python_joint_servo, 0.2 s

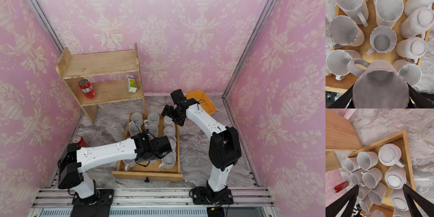R joints 25 103 89 -49 -11 48, 386 -95 171, 31 35 -88, -28 -85 -44, 94. L joints -68 98 82 -68 -19 -77, 174 15 151, 35 3 -94, 17 -99 3, 77. Camera -125 -55 890, 63 0 -77, 0 -100 -1
right.servo_j([0.437, 1.803, 1.551, -0.861, -0.193, 0.834])
right.gripper.move(0.094)
left.servo_j([-1.185, 1.718, 1.432, -1.180, -0.332, -1.344])
left.gripper.move(0.077)

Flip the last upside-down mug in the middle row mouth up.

right.servo_j([0.436, 1.806, 1.544, -0.875, -0.193, 0.833])
right.gripper.move(0.095)
left.servo_j([-1.183, 1.719, 1.426, -1.209, -0.340, -1.341])
left.gripper.move(0.062)
